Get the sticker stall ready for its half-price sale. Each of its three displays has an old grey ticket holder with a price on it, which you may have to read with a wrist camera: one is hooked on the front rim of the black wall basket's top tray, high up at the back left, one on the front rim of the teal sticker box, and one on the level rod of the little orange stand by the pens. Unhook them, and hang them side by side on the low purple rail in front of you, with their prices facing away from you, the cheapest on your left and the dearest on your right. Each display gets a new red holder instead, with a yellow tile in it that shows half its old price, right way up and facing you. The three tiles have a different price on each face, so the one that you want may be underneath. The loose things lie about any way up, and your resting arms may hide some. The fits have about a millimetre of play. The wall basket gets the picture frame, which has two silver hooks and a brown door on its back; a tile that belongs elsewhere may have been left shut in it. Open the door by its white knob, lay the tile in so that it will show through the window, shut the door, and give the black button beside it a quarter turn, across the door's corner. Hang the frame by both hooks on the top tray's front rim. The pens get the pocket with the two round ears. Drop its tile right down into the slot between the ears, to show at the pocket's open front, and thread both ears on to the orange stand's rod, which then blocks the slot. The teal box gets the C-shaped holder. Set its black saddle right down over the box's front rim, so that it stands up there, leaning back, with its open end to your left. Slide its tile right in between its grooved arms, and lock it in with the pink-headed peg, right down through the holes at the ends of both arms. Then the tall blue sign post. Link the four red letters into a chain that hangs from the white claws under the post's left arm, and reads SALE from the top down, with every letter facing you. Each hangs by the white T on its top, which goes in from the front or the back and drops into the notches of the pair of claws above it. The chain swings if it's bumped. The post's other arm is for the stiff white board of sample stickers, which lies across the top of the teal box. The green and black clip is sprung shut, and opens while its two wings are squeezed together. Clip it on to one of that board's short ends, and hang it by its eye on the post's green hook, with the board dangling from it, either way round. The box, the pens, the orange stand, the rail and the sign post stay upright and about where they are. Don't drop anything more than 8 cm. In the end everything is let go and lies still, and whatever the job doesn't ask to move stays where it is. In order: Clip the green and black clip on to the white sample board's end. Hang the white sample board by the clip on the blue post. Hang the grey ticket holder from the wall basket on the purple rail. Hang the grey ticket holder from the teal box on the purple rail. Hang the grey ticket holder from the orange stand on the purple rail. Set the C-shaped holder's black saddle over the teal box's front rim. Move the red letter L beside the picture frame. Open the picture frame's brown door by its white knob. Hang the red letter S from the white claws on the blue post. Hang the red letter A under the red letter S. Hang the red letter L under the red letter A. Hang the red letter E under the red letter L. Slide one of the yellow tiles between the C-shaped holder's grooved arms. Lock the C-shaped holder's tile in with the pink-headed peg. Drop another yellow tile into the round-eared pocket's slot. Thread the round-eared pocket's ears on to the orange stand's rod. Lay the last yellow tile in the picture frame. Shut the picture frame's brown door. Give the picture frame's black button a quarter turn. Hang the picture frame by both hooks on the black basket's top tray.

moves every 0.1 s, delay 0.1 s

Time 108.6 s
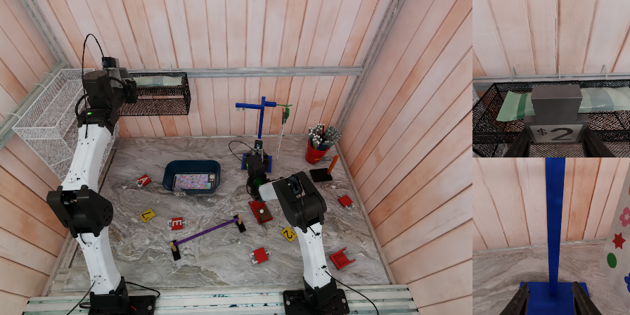C551 R526697419512515598599503487043 L406620434496518598600500504050

hold
L499496499
L499495499
L499495499
L500495499
L500495499
L500496499
L500496499
L500496499
L500496499
L500496499
L500497499
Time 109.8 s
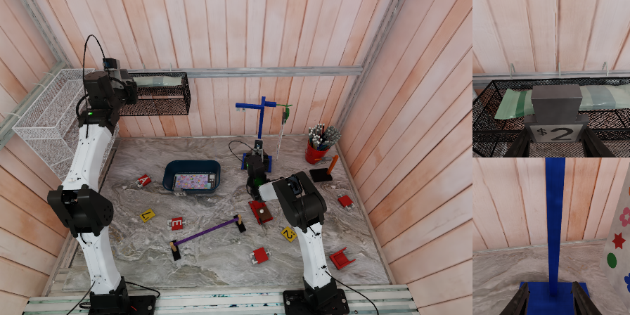C551 R526697419512515598599503487043 L406620434496519598600500504050

L500497499
L500498499
L500498499
L500498499
L500498499
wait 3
R491498496499492498511 L512501493500507501500
R482496491498484497511 L523504487500514502500
R481491480498479495506 L531507476500519503500
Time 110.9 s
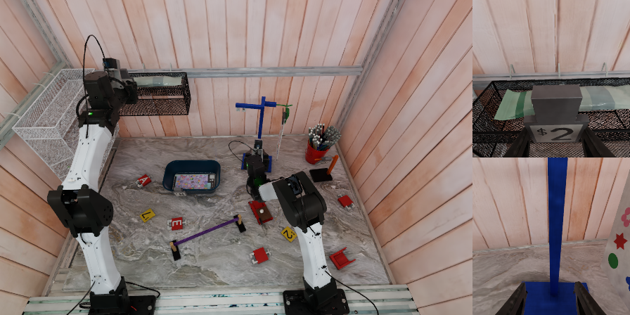C551 R524697419509516598599502490051 L407621434498519598600500502050

R485484470498478495500 L534503467501522504500
R488476468500480496500 L533497465503522504500
R488472468501480497500 L534494464505522504500
R489477466500479496500 L534498464505522504500
R492485466498480495500 L533504466504521504500
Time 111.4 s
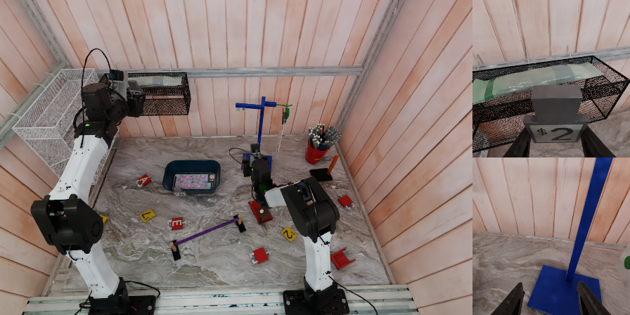C551 R519692408485519597599498515054 L417625423519521596598501480050

R492488465497480494500 L534507465503522505500
R492488463497480494500 L535508464502523505500
R492490463496481494500 L535508463502523505500
R493490462496481495500 L535508461502523504500
R493491462496480495500 L535510460502523504500
